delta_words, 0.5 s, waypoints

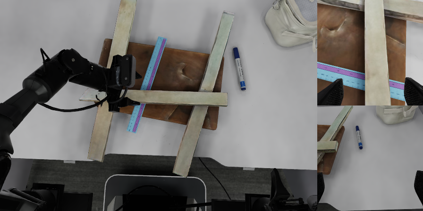R 299 606 -16, 3 53 85, 100 3 -5, 99. L -61 722 207, 63 78 -1, -4 1 -100, 68. Camera 859, 0 98 22, 100 0 0

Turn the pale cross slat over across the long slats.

L right 19 down 52 near 6 tipnear 1 tipright 1 close 11
